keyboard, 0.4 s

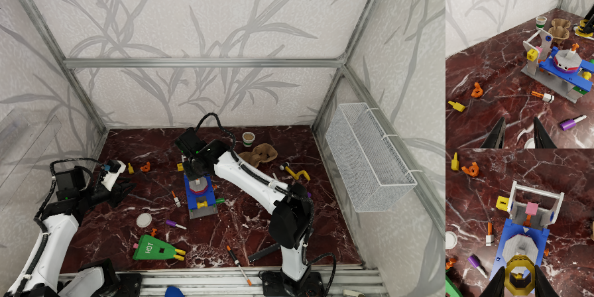R -96 680 455, -24 87 43, 88 2 47, 32. L -326 690 404, 56 50 66, 77 0 -64, 31. Camera 892, 0 78 63, 100 0 0

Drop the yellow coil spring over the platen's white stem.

R> w1 x32
